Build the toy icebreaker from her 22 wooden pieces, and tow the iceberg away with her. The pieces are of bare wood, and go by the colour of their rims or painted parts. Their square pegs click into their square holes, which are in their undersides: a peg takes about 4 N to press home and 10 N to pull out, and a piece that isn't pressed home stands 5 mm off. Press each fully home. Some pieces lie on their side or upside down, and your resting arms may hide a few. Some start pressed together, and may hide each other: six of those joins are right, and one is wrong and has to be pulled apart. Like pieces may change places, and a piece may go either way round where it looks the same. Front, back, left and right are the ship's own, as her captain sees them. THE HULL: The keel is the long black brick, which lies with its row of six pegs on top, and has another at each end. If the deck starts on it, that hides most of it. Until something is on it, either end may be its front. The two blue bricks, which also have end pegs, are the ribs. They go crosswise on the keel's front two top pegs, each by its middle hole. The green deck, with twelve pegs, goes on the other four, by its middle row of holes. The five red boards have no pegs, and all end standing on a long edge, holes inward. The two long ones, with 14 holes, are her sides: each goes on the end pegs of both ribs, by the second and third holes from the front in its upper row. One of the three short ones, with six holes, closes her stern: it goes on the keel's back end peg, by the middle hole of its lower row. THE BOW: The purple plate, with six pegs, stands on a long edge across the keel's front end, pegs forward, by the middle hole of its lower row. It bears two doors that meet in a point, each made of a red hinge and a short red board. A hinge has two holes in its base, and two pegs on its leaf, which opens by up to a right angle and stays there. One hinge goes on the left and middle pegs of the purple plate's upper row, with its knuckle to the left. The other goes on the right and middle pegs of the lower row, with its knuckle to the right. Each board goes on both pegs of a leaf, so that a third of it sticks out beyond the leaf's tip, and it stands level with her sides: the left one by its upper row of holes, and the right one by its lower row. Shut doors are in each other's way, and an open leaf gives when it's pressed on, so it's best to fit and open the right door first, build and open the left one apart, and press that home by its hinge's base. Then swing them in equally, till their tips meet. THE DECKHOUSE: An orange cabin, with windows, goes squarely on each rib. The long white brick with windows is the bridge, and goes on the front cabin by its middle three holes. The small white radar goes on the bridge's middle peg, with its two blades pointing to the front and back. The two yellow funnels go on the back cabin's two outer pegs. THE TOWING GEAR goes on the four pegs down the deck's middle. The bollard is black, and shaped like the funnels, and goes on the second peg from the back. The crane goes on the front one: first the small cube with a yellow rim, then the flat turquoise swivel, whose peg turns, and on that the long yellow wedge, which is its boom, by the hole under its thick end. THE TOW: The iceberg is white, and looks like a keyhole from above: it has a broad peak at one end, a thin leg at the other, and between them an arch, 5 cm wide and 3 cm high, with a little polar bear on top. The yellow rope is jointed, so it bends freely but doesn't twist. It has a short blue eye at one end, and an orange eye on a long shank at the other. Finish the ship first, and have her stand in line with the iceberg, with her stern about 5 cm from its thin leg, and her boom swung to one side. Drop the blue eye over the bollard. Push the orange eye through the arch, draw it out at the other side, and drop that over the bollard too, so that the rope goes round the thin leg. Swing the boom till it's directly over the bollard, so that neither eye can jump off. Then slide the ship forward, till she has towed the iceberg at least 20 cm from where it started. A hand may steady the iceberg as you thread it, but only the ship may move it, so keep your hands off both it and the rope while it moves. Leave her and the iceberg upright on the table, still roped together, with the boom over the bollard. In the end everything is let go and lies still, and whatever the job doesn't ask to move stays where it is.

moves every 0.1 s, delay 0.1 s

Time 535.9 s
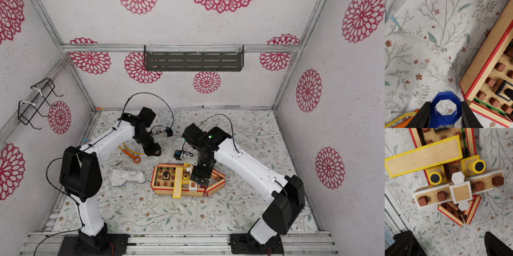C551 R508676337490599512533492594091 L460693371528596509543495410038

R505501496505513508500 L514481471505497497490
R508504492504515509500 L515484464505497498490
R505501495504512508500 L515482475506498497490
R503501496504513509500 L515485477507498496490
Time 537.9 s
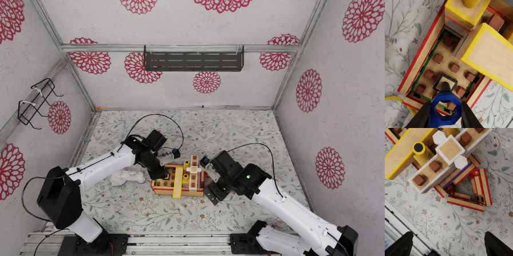C551 R519681326472591531571499570091 L466697347527596509546495411038

R497501502 L506494504506500496490
L506494504506500496490
L505494504505500496490
L505494504505500496490
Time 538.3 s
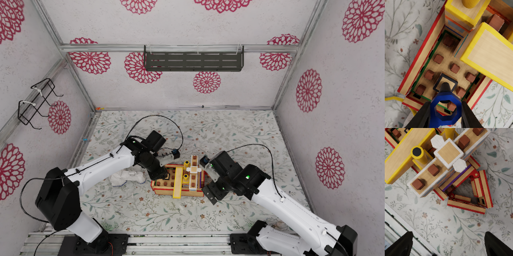C551 R518682327471590532572499569091 L466697347527596510546496411038

L505494504505500496490
L505494504505500496490
L505494504504500497490
L504494504504500498490
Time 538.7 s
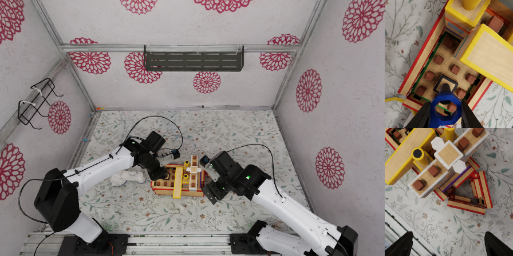C551 R518681327470590532572499569091 L467697347529595512546497411038

L502494503503500498490
L500494502
L499496501
L499498500
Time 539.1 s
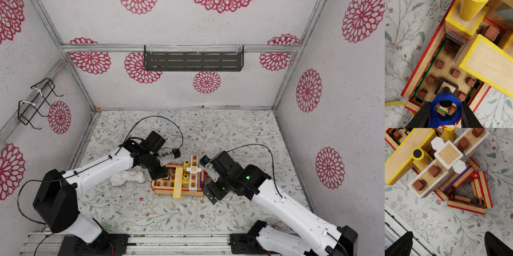C551 R518681327470590532572499569091 L468696348531594514546499411038

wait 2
L501501501500503501490
L503502502501507501490
L503502501501506501490
L503502501500505501490
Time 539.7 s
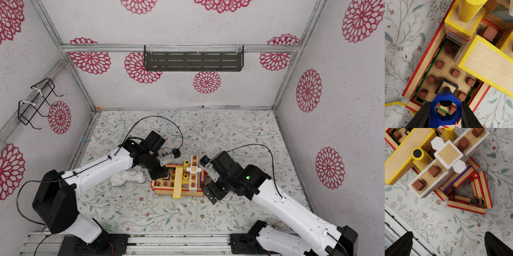C551 R518681327470590532572499569091 L468695348531594515544499410038

L503502502500504500490
L503502502500503500490
L503502501
L503502501
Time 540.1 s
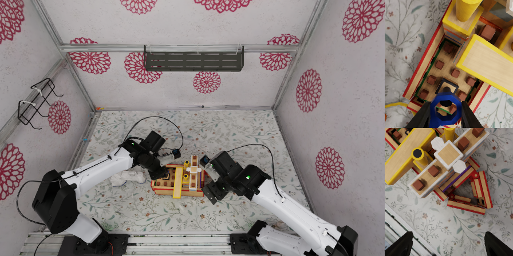C551 R518681327470590532572499569091 L468695348531594515543500410038

L503502502
L503502502
L503500501
L503498501
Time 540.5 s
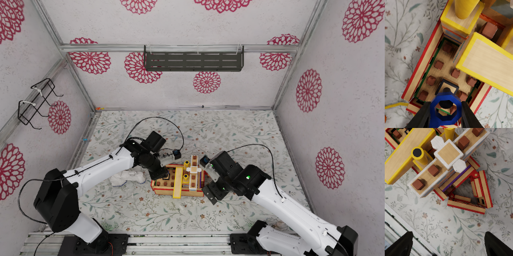C551 R518682327471590532572499569091 L468697348530594513541500409038

L502497501
L502498501
hold
hold
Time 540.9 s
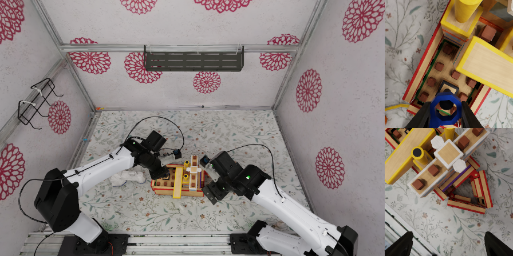C551 R518682327471590532572499569091 L469696348531594514541500409038

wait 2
L500500500500502501490
L500500500500504501490
L500501500500504501490
L498504498499503502490
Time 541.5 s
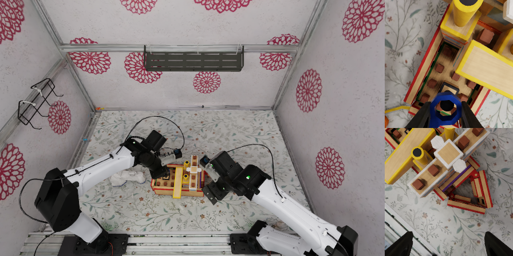C551 R518682327471590532572499569091 L469695349532594514539500408038

L498506497
L498507497
L498509497
L497511498
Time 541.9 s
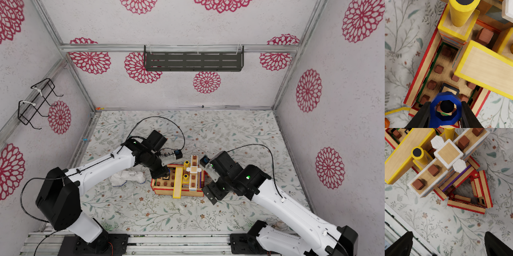C551 R518682327471590532572499569091 L470696349532594513538501407038

L497515498
L496519497
L496521495
L495521495
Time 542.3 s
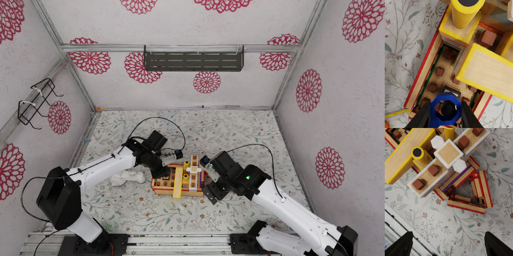C551 R518682327471590532572499569091 L470697349532594514537501407038

L495522495498499502490
L495525495497499502490
L495528495497499503490
L495528495497499503490
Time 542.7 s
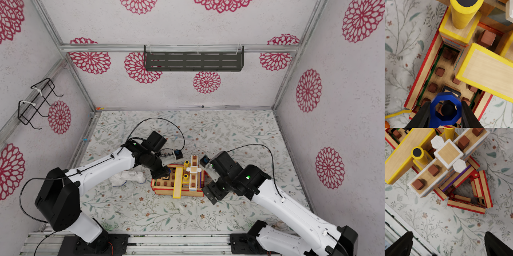C551 R518682326471590532572499569091 L470697349533593515537502407038

L495529495496499503490
L495529496496499503490
L495530495496499504490
L495529495496499504490
